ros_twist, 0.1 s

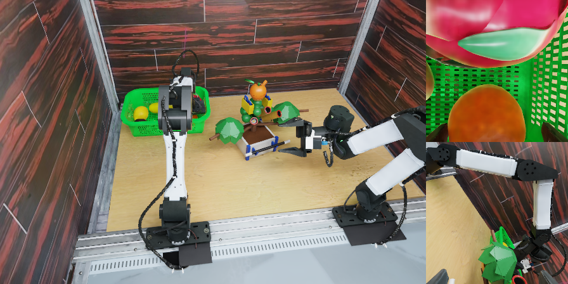R 193 -52 205, -1 100 0, 50 1 87, 80. L 528 231 68, 40 -9 -91, 0 -100 10, 90. Camera -462 256 835, 72 -9 -68, -12 -99 0

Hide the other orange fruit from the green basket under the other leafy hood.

right_twist: {linear: {x: 0.000, y: 0.000, z: 0.000}, angular: {x: 0.00, y: 0.00, z: 0.00}}
right_gripper: {position: 0.080}
left_twist: {linear: {x: 0.000, y: 0.000, z: 0.000}, angular: {x: 0.00, y: 0.03, z: 0.00}}
left_gripper: {position: 0.091}
